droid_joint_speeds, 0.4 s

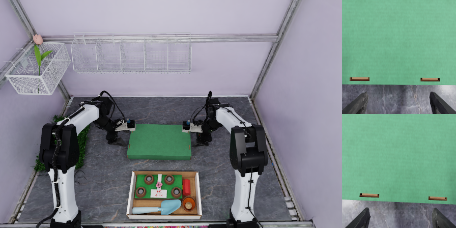R joints 6 119 91 -57 -30 -84, 399 -175 55, 2 51 -86, 100 0 3, 77. L joints -8 124 98 -61 30 84, 410 165 52, -2 -50 -87, -100 3 1, 78. Camera -128 -54 864, 65 -1 -76, -1 -100 0

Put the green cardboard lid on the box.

[0.00, 0.00, -0.01, 0.03, -0.01, 0.01, 0.15, 0.00, 0.02, 0.03, -0.01, 0.00, 0.01, 0.15]
